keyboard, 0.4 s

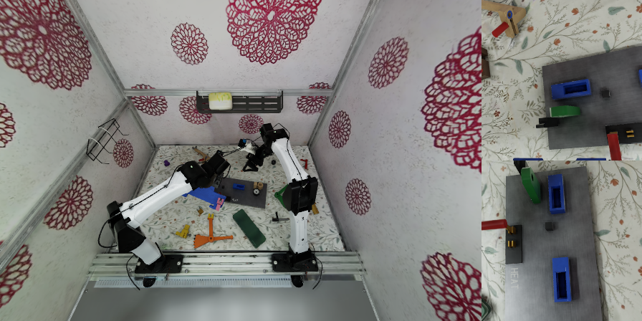R 32 652 522, -62 78 4, 23 13 96, 86. L -135 635 440, -7 77 64, 91 31 -27, 50. Camera 887, 0 77 64, 100 0 0

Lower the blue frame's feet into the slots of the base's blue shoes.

L> d21 r1 w25 i14 e2 l6 x43
